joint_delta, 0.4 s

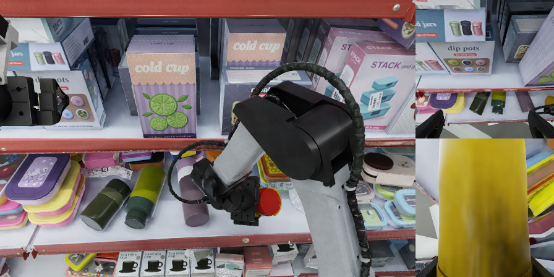R joints 36 123 53 -24 45 -37, 307 -154 149, 38 -60 -71, 85 -9 52, 80. L joints 18 51 64 -49 16 11, 269 271 514, 83 -1 -55, -2 -100 0, 93. Camera -86 3 757, 73 -3 -68, -3 -100 1

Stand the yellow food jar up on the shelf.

R513536548394601353480
